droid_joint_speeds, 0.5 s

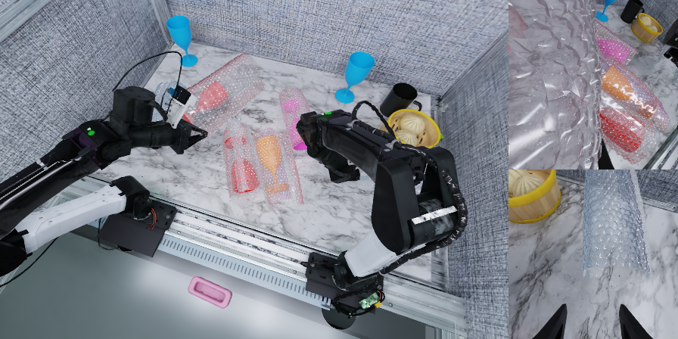R joints 34 100 65 -70 43 109, 274 -261 103, 23 -67 -70, -94 -34 1, 50. L joints -21 38 32 -30 19 -11, 213 163 181, 59 -58 -56, -47 -81 34, 1. Camera -91 -80 710, 41 13 -90, 30 -95 0

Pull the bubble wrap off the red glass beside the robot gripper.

[0.00, 0.00, 0.00, 0.00, 0.00, 0.00, 0.46, -0.61, -0.03, 0.15, -0.01, -0.57, -0.31, 1.00]
